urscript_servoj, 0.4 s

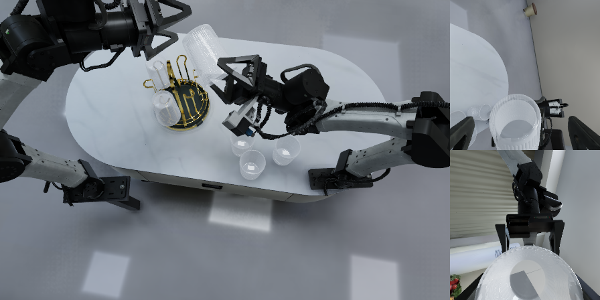R joints 64 77 45 60 -16 -91, 138 -16 409, 12 88 46, -23 -42 88, 77. L joints -55 82 108 -44 12 -63, 205 51 468, 37 -88 -30, -25 -40 88, 93. Camera -196 -29 854, 35 0 -94, -4 -100 -2
servoj([1.1099, 1.3377, 0.7830, 1.0522, -0.2863, -1.5891]) # right
rq_move(47) # right
servoj([-0.9513, 1.4318, 1.8832, -0.7665, 0.2153, -1.1025]) # left
rq_move(2) # left

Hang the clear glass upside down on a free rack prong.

rq_move(66) # right
servoj([-1.0852, 1.4595, 1.7646, -0.6287, 0.0695, -1.1429]) # left
rq_move(0) # left
